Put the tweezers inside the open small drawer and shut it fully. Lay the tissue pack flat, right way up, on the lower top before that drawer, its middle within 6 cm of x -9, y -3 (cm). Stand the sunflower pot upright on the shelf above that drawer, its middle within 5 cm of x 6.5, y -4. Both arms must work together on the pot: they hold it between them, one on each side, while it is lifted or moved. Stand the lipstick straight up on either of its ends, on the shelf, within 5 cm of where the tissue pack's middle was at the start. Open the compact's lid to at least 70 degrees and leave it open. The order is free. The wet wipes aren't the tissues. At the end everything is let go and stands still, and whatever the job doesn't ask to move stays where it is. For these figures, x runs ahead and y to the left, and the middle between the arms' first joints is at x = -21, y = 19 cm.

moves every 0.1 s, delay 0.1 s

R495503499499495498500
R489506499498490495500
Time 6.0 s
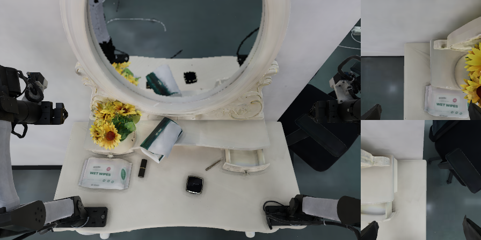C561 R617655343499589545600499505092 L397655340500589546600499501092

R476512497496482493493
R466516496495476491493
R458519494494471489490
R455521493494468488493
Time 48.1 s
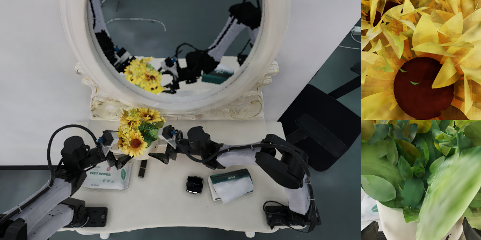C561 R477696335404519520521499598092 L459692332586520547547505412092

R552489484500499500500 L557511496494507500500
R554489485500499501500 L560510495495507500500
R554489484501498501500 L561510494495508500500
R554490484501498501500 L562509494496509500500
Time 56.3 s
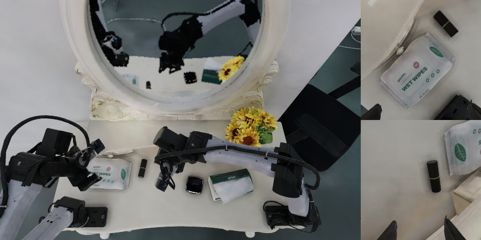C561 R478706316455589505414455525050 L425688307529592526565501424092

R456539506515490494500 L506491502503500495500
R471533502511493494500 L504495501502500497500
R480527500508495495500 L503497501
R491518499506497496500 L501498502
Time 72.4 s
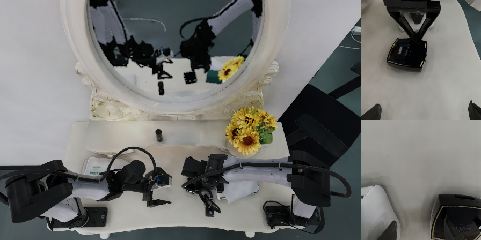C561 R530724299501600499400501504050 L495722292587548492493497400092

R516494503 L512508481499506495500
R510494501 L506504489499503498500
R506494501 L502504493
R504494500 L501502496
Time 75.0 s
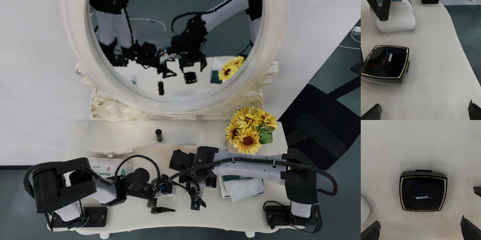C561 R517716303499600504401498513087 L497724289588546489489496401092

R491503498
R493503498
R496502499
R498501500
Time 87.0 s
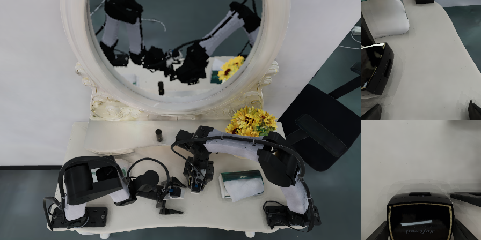C561 R517726304495595469402501519067 L505729287589543484483499401092

R503501496523500497490 L488522493493499510500
R504500495517500498490 L486526492492498512500
R502500497510501499490 L485528491492498513500
R501502498505501499490 L483530491492498514500
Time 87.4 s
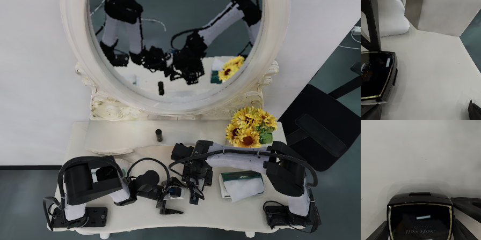C561 R517727303498599486401500517067 L506729287589543484483498401092

R494498499502502503490 L483530491492498513500
R487494500501502507490 L483530490492498513500
R482492500501501509490 L483530490492498513500
R478489500501501511490 L483530490492498513500
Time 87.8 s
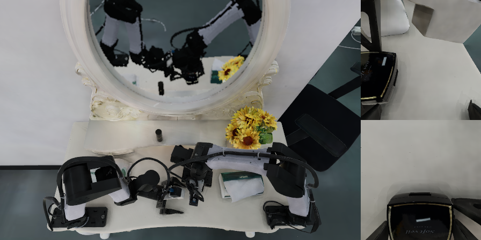C561 R517727303498599487401501517067 L506729287588544484483498401092

R473487501501501513490 L483530490492498513500
R467484501501501515490 L483530490492498513500
R463481502502501517490 L483530490492498513500
R458478502502500519490 L483530490492498513500
R458478502502501519490 L483530490492498513500
R458478502502501519490 L483530490492498513500
R459478502502501519490 L483530490492498513500
R459478502501501519490 L483530490492498513500
R459478502501501518490 L483530490492498513500
R459478502501501519490 L483530490492498513500
R458478502502501519490 L483530490492498513500
R459478502501501519490 L483530490492498513500
R458477501499500519490 L483530490492498513500
R458477499496499520490 L483530490492498513500
R457476500494499521490 L483530490492498513500
R457475499491498521490 L483530490492498513500
R457473498488498522490 L483530490492498513500
R456472497486497523490 L483530490492498513500
R457471497483496523490 L483530490492498513500
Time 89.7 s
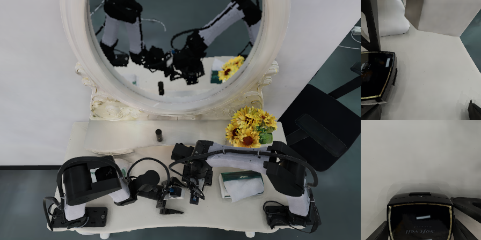C561 R517727304496598479401500516067 L506729287588544484483498401092

R458470497481496524490 L483530490492498513500
R459469497478496524490 L483530490492498513500
R461469498476496524490 L483530490492498513500
R464470499476498522490 L483530490492498513500
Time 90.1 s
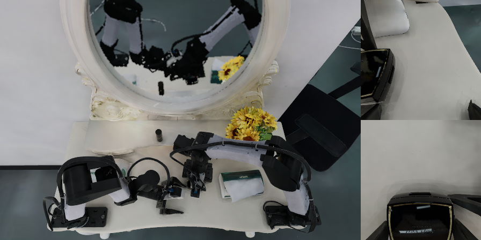C561 R517725305493593464401500517067 L506729287588544484483498401092

R467471500477499521490 L483530490492498513500
R469474501482500520490 L483530490492498513500
R470476501486502518490 L483530490492498513500
R470477500490502517490 L483530490492498513500
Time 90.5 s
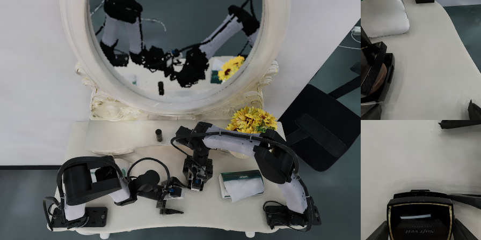C561 R517724305491585448401500517067 L506729287588544484483498401092

R470478500493502517490 L483530490492498513500
R470478500495502517490 L483530490492498513500
R470478500495502516490 L483530490492498513500
R470478500495502516490 L483530490492498513500
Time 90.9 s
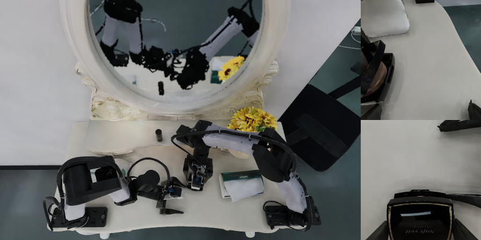C561 R517724305491584447401500517067 L506729287588544484483498401092

R470478500495502517490 L483530490492498513500
R470478500495502517490 L483530490492498513500
R470478500495502517490 L483530490492498513500
R477482500496502513490 L483530490492498513500
R485487499497502509490 L483530490492498513500
R494490499498503504490 L483530490492498513500
R504494498499503498490 L483530490492498513500
R505496499503503497490 L483530490492498513500
R507498500507504495490 L483530490492498513500
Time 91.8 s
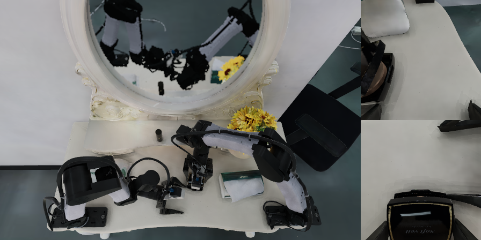C561 R517724305491584447402500517067 L506729287588544484484498401092

R506500498512503496490 L483530490492498513500
R505501495515501496490 L483530490492498513500
R505500494513501497490 L483530490492498513500
R504500494510500498490 L483530490492499513500
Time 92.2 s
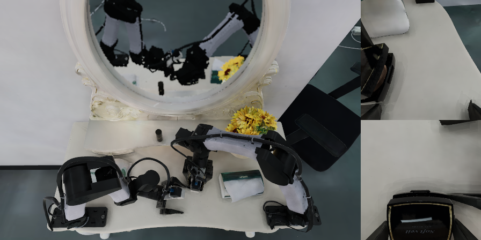C561 R517725305492590458402500518067 L506729287588544484484498401092

R497497496506500502490 L483530490492499513500
R489494498504500506490 L483530490492498513500
R485491498502500508490 L483530491492498513500
R480488499502500510490 L483530491492498513500
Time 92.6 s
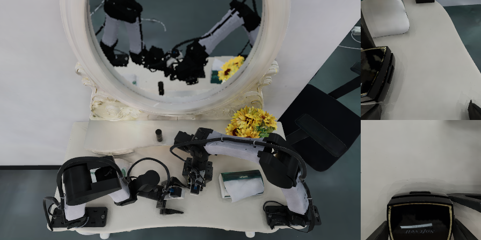C561 R517725305493592462402501518067 L506729287588544484484498401092

R475485498500499513490 L483530490492498513500
R469482497499498517490 L483530490492498513500
R469479496494498518490 L483530490492498513500
R468477495490497520490 L483530490492499513500
R469475496483499521490 L483530490491499513500
R470473497477500521490 L483530490492498512500
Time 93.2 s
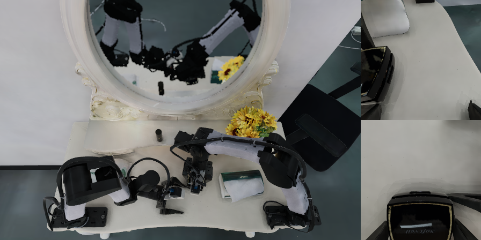C561 R517725305492590458402499518067 L506729287588544484484498401092

R472473498476503520490 L483530491492498513500
R474474499476505519490 L483530491492498513500
R476476500481505517490 L483530490492498513500
R477478500484505516490 L483530490492498513500
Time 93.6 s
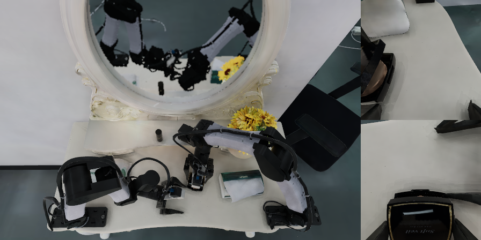C561 R517723305486579440402499522067 L506729287588544484484498401092

R476479500489504515490 L483530490492498513500
R476480500492503515490 L483530490492498513500
R476480500495503514490 L483530490492499512500
R476481500495503514490 L483530490492499512500
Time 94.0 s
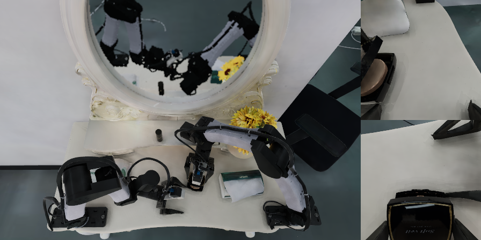C561 R517723305485577438403499523067 L506729287588544484484498401092

R476481500495503514490 L483530490492498513500
R476481500495503514490 L483530491492498513500
R476481500495503514490 L483530491492498513500
R476481500495503514490 L483530490492498513500
R478482499495503513490 L484528491492499512500
R479483499495503512490 L485525491492499511500
R481484499496503511490 L486523491492499510500
R482485500496503511490 L487520492493499509500
R484486499496502510490 L489516492493499507500
R485487499496502509490 L491513492494500505500
R487488499496502508490 L492510493494500504500
R488489499496502508490 L493508492494501503500
R490490499496502507490 L493507492495501503500
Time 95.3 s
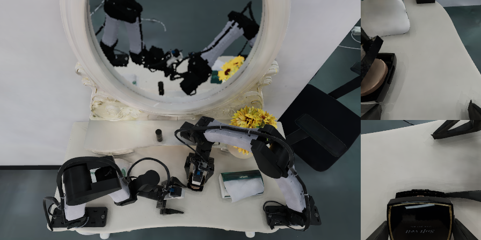C561 R517723306485577438403499523067 L506729287589544485484497401092

R491491499496502506490 L493505492495502502500
R494492498496502505490 L494503492496503502500
R496492497496502503490 L495501491496503501500
R499493496496502502490 L495499491496504500500
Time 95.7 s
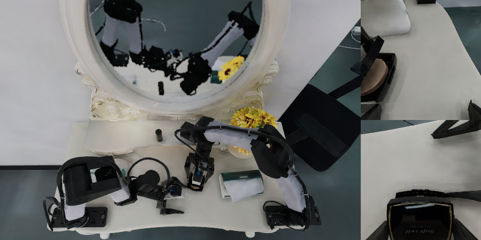C561 R517723306485577438403499523067 L506729287589544485485496401092

R501493495495501501490 L496497491496504499500
R503494494495501500490 L496494491496504498500
R504495495496501499490 L497491491497505497500
R503495495496501500490 L494487492499503498500
R503495495496501500490 L492483493502501498500
R503495496497501500490 L493481500508497499495
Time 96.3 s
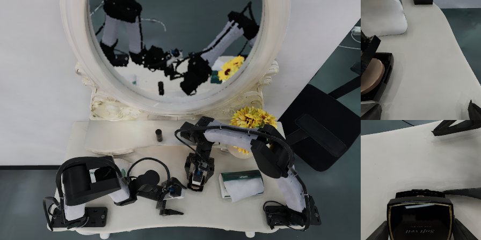C561 R518723305485576437403500523067 L504728286588544482483493402092

R503495495497501500490 L497479507514493499495
R503495495496501500490 L502480513523489502481
R503495495496501500490 L504483515530486506483
R503496495497501500490 L510481518536485510470
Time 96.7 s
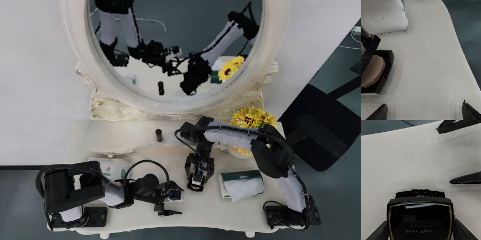C561 R518723305485576437403501524067 L502728284584554493490504401071

R501496497 L518475523541484511477
R500496498 L524465528545483510466
R500496500 L523464530546482512476
R500497500 L521462530547482514471
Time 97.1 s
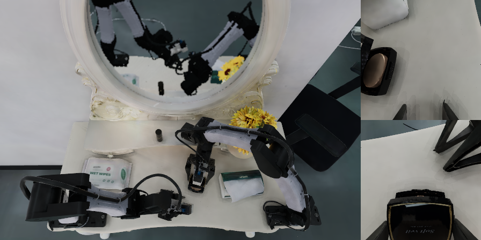C561 R518723304485574435403501524067 L507726286567569529494543410020

R500497500 L520463528547482516481
R500497501 L515472524545484518486
R499497501 L513475520542486518495
R499497501 L511479516536490515500
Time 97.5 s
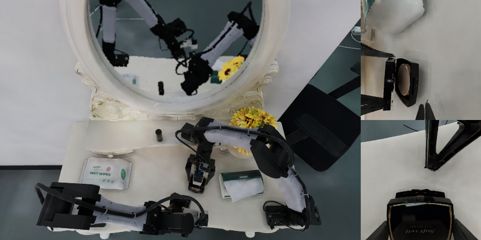C561 R518723304485574435403502524067 L511723289547565560488572431000

R499497501 L511482513530492512500
R499497501 L508485510522495507500
R500497501 L507487508516497504500
R500497501 L505486506510498501500
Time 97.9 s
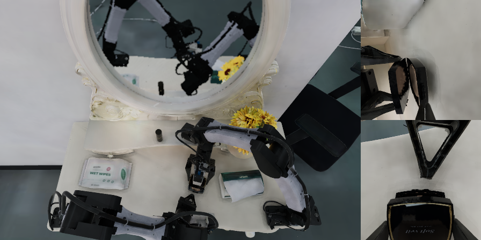C561 R518723304485574435403502524067 L513723291535555576480583448000

R499497501 L505486504507499500500
R500498501 L506487503505500498500
L506488502504500498500
L505490501503500498500
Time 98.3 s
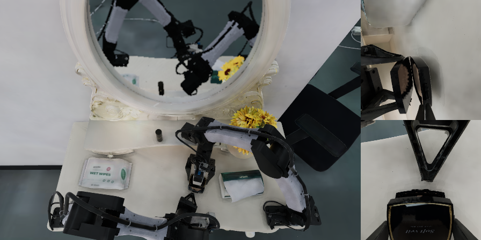C561 R518722304484574435403501524067 L513722292534553578480585451000

L506490501503500498500
L505491501
L503494501
L502496500
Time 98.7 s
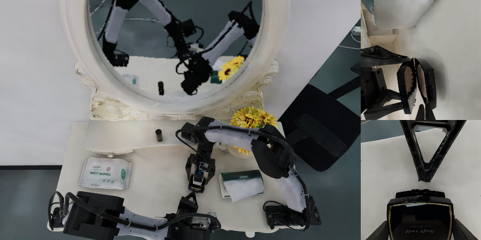C561 R518722304484574435403501524067 L514720292534551579480586453000

L501497500
L501498500
hold
hold
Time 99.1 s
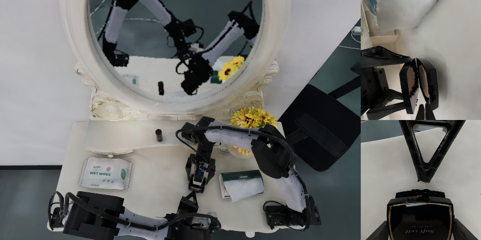C561 R518722304484574435403501524067 L514720292534550579481586454000

hold
L500503504500501501500
L499507508500501503500
L497510512500501504500
L496514514499500505500
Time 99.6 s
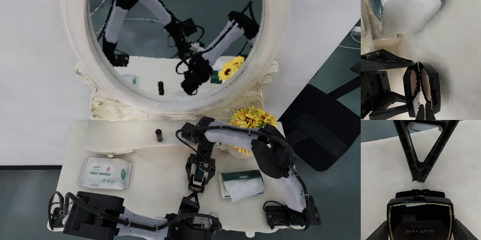C561 R518722304484574435403501524067 L516719292537549579482587454000

L494517517499499505500
L492519517499499505500
L492520514499500505500
L490521514499500506500
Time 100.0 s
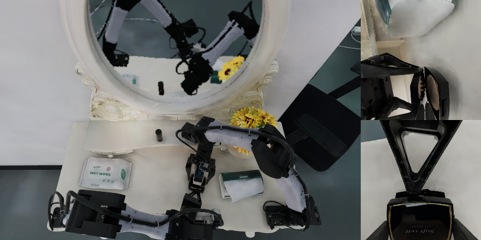C561 R518722304484574435403501524067 L518719296538548579485588455000

L489523511498499507500
L488523510498499507500
L489523506499499506500
L490523504499500505500
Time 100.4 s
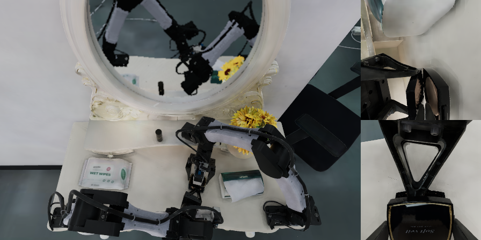C561 R518722304484574435403501524067 L518721297537548579483588455000

L490524504499500505500
L488524504499500506500
L488524504499500506500
L488524504499499506500
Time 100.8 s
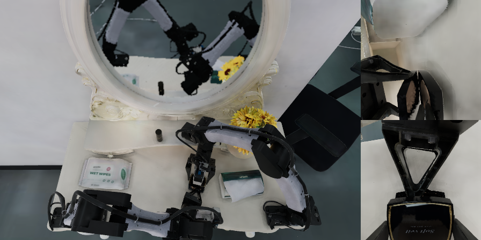C561 R518722304484575435403501524067 L519723297538548579484588455000

L489521504499499505500
L490518504498499504500
L490515503498499503500
L490515503498499503500
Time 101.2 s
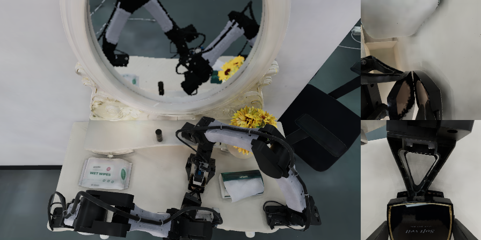C561 R518722304484575435403501524067 L518725297537548579483588455000

L490515503498499503500
L490515503498499504500
L491513503498499503500
L494510503
L496506503
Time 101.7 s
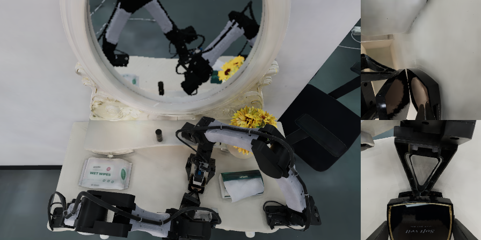C561 R518722304484575435403501524067 L517727297536549579482587454000

L496505503
L497505503
L497505502
L497505502
L497505502
L497505501
L497505501
R499499500500500500521 L497505501
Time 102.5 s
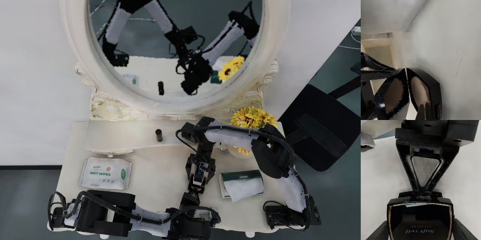C561 R518722304484575435403501524068 L517727298536549579482587454000

R499499500499500500521 L497505501
R499499500500500500518 L497504501
L498504500
L498503500
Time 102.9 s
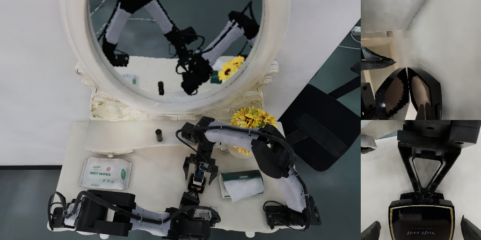C561 R519722304485575435403501524087 L516727298535549579482587454000

L498503500
R499491504 L498503500
R499483508502501501500 L498503500
R499474512504506497500 L498503500
R501468514505510492500 L498504500
R502462516510517489500 L498503499
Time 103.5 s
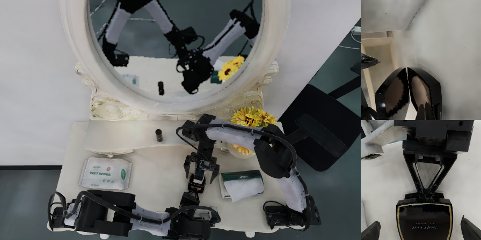C561 R520715305486575435404506528087 L516727298535549580482587454000

R502460519515523488500 L498503499
R504455519518528489500 L501501500497501501514
R504452519520530490500 L503499501495502501507
R503456516519528494500 L504498501492502502510
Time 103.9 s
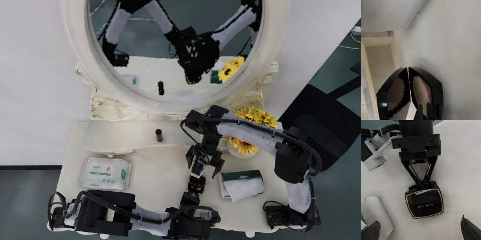C561 R521699309478585452414507550087 L517727299535549580484587454008

R502462513517525496500 L505498500490503504506
R501474508513518497500 L507496500488504504515
R500484504509513497500 L508496499488504503511
R499495505505508497500 L508496499487504503516
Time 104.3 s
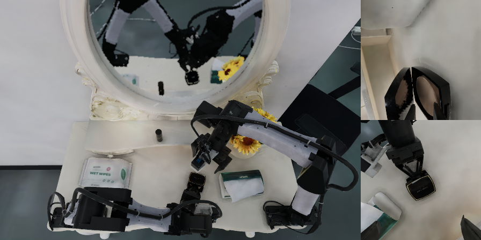C561 R522687311472591469426500567087 L516725301533555577480583448022

R498500504504504498500 L509496499487504503512
R497501504503502499500 L509496499487504503516
R497501503503501499500 L510497499487504503512
R496500503 L510498499487504503516
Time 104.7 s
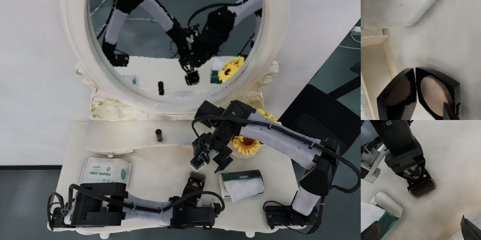C561 R523687311472591470428501570087 L517723303530563572477578441042

R496500503 L510499499487505503512
R496500503 L509500500487505504516
R497500502 L509502500487505504511
R498501501 L507502499489504504513
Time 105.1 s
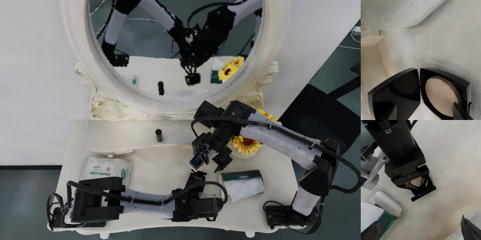C561 R522687312472592473428499570087 L518722306527571565475570434065

R499501501 L506501499491504504509
L505502497494504503505
R499502500 L505503495496504502500
R499502500 L505503495498504502500
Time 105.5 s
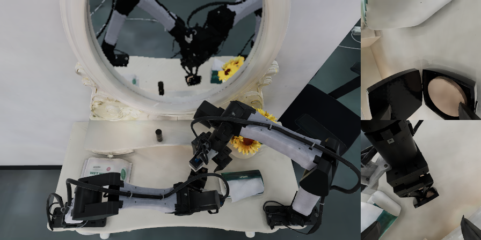C561 R522687312472592473428499570087 L518722307526574562474567431071

R500502500 L505503495498504502500
R500502500 L504503495498504502500
R500502500 L504503495498504502500
R500502500 L504503494498504503500
R500502500 L504503494497504503500
R500502500 L505503495498504502500
L505503495498504502500
L504503495498504502500
L504503494498504502500
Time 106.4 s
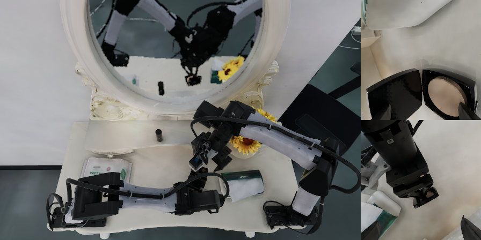C561 R522687312472592473428499570087 L518722307526574561474567430071

L504503494498504502500
L503503494498504502500
L502499497499502501500
L500495500500500500500
L500494499500500500493
L500492499500500500493
L501492500
L503491500
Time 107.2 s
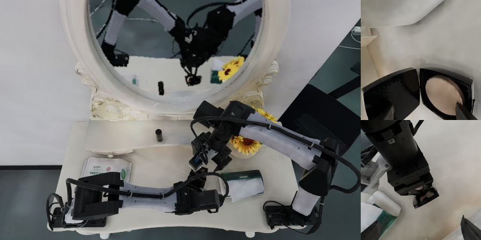C561 R522687312473592473428499570087 L518722306526576560473565429064

L503485493501499497500
L502481487501497495500
L500474475501499496500
L500467466501501497500
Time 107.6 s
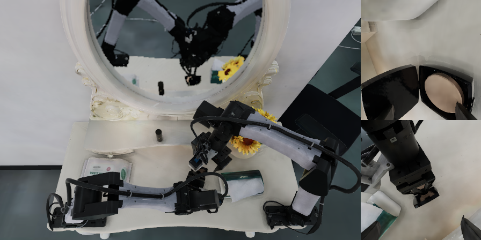C561 R522687312473592473428499570087 L515722306522577561475564428064

L505458465502503495514
L512449471502503491515
L516446481502502489521
L517445486502502489514
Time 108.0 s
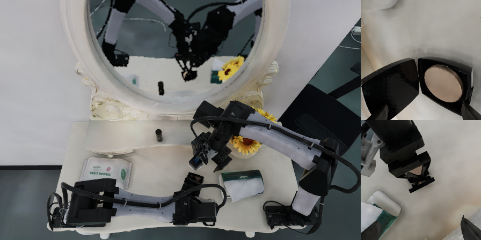C561 R522687312473592473428499570087 L510719298517578560469562428085

L518451489502502488506
L519457490503503488500
L518462491503503489500
L517464491503503490500
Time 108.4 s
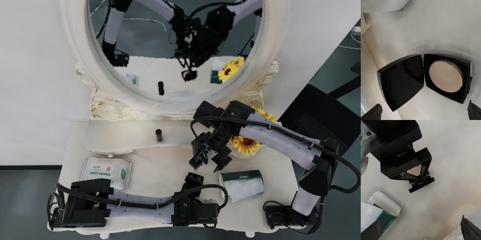C561 R522687312473592473428499570087 L511716297517578560470562428091

L517463492503502490500
L517463492503502489500
L514468494503502490500
L508480499502501494500
